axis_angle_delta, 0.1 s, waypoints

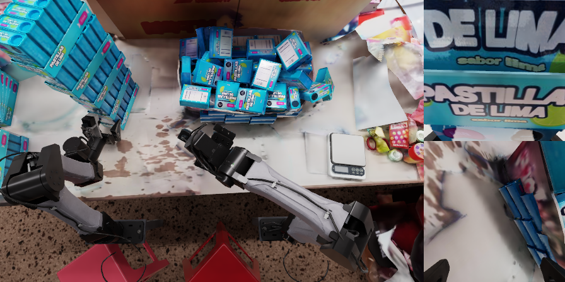R 274 -41 177, 58 14 -80, 74 -50 44, 92. L 413 366 56, 96 -19 -22, -20 -98 1, 81. Camera 61 -43 844, 31 0 -95, -2 -100 -1

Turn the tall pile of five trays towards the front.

right position: -0.1 0.0 0.0; rotation: 0.45 0.87 -0.20 0.4
left position: -2.7 -1.7 0.1; rotation: 0.00 0.12 0.99 8.3; gripper: 6.4
